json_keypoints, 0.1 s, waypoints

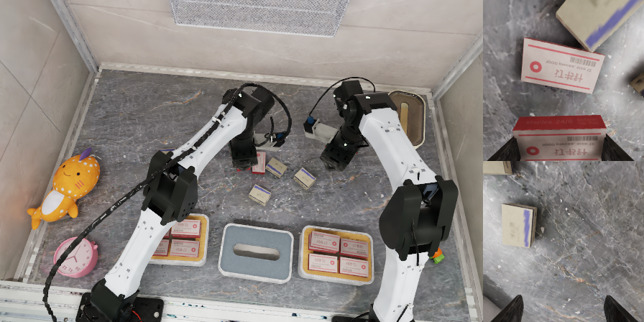R 420 -205 106, 3 1 -100, 85 -52 2, 73. L 423 50 54, 0 0 -100, -97 -25 0, 67. Camera -25 29 917, 45 2 -89, 9 -100 2
{"right": {"points": [416.4, -206.3, 225.7, 379.9, -180.7, 104.9, 459.4, -229.0, 106.5]}, "left": {"points": [422.9, 49.7, 174.4, 380.8, 38.7, 54.3, 465.4, 60.8, 54.5]}}

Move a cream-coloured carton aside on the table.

{"right": {"points": [416.5, -131.5, 216.3, 379.5, -105.5, 95.6, 460.1, -154.1, 97.1]}, "left": {"points": [347.7, 113.6, 235.2, 326.4, 84.2, 115.2, 366.5, 144.4, 115.2]}}
